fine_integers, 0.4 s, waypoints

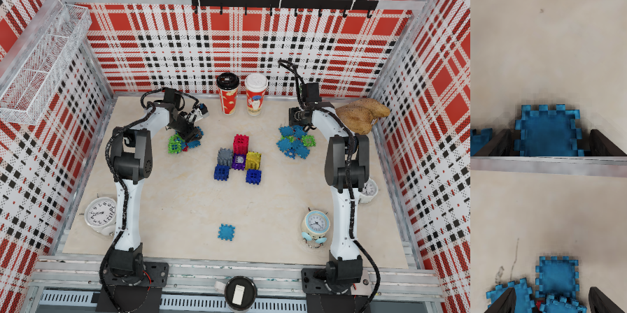R 596 -235 57, 57 3 -82, 6 -100 0, 62. L 547 180 15, 33 -41 -85, -82 -57 -4, 65. Camera -169 -8 942, 54 2 -84, 4 -100 0
59585,-23530,5722,-29801,-950,-9348,6226,54697,18050,1546,24998,-13236,7406,6462

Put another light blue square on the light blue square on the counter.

59800,-23987,4575,-29874,-932,-9152,6328,54651,17981,1854,24969,-13237,7482,6452
